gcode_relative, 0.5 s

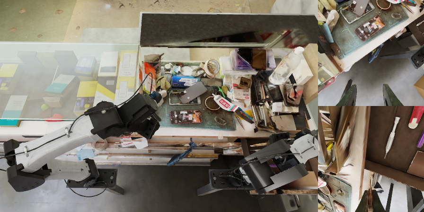R 138 -462 74, 39 7 -92, -91 -13 -39, 8. L 155 43 239, 32 -44 -84, -57 -80 19, 40. Camera -118 25 887, 47 0 -88, 1 -100 1

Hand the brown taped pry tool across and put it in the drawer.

T1 G91 G1 X-19.7 Y-34.7 Z-96.9 A0.3 B2.0 C-7.9 S0.0
T2 G91 G1 X0.1 Y1.0 Z0.7 A0.0 B0.0 C0.0 S40.2
